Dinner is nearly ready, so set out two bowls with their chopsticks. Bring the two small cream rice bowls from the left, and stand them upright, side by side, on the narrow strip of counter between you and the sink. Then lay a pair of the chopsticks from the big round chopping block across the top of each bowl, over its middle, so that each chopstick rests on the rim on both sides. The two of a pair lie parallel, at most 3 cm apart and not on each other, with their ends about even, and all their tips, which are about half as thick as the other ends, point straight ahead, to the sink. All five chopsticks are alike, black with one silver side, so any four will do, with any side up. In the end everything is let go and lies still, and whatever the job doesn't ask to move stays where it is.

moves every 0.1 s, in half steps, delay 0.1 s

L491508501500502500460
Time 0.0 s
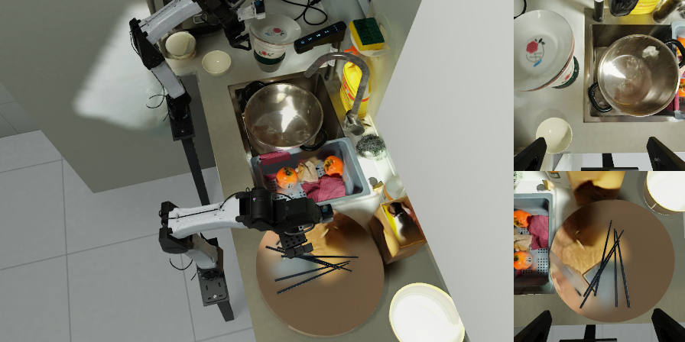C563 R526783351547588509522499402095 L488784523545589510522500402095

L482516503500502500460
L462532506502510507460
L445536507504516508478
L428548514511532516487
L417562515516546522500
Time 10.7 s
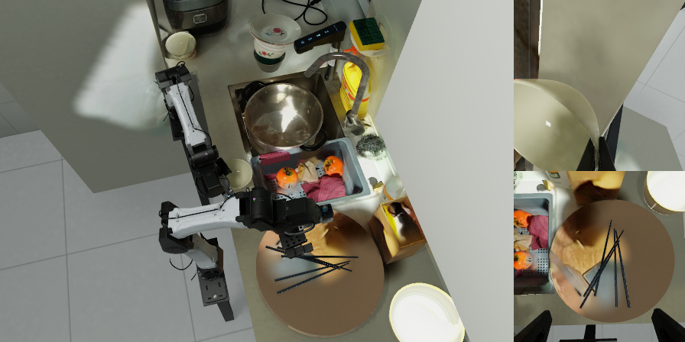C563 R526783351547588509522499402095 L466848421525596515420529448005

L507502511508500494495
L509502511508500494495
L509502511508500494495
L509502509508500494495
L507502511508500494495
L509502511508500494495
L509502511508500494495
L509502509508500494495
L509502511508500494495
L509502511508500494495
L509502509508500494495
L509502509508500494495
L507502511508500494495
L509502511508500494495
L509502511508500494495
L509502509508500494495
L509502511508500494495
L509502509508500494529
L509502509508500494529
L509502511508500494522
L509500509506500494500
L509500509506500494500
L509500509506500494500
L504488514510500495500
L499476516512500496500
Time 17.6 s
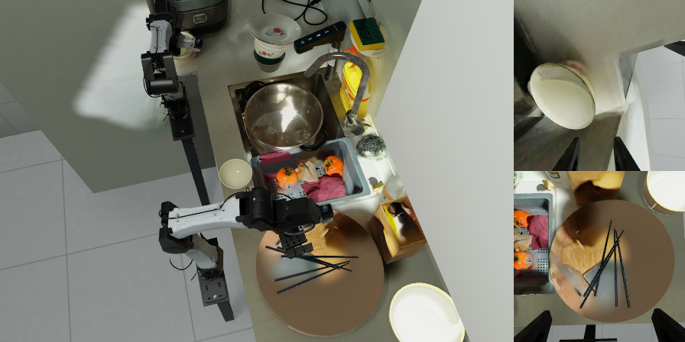C563 R526783351547588509522499402095 L419829552504593536489536407033

hold
hold
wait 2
L496508511504502501500
L494518523506502502500
L489538534506500502500
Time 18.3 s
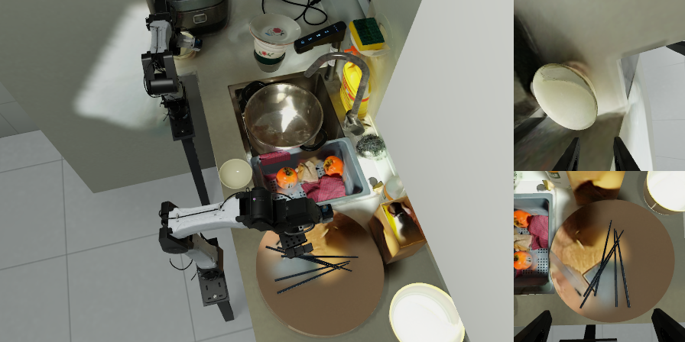C563 R526783351547588509522499402095 L419830553504593537488538408033

L487554540
L489560539
L494556538
L499544534506502500500
L501534528
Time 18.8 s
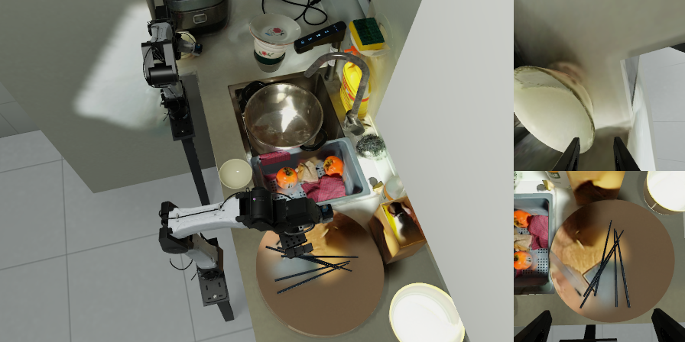C563 R526783351547588509522499402095 L417840557504593536489536407033

L502522520504500501500
L503516511502500501500
L502508507
L501506504
L502504501
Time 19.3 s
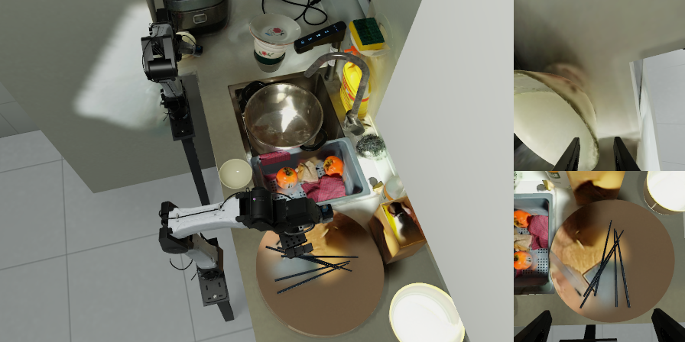C563 R526783351547588509522499402095 L417845560504592538488538408033

L500506500
L501506498
L501506498
L503506499
L503506497
L501506498
L501506496
L501504496
L501504496
L501504498
L501504496
L503504497
L503504497
L501504498
L501504496
L501504496
L501504496
L501504496
L501504496
L501504496
L501504498
L501504498
L501504498
hold
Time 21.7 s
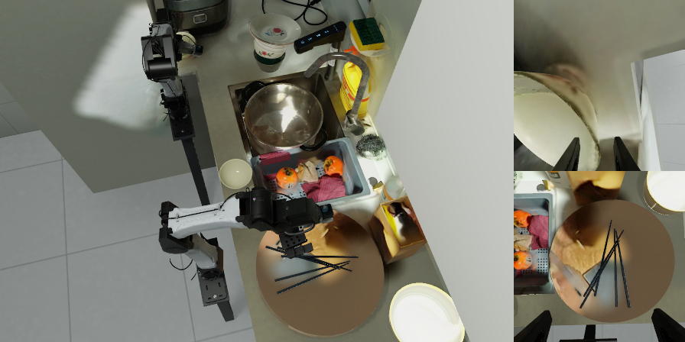C563 R526783351547588509522499402095 L417846561504593538488538408033

hold
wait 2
L499502497498500499466
L498502499498500499466
L498500499499500502486
L499500497499500502494
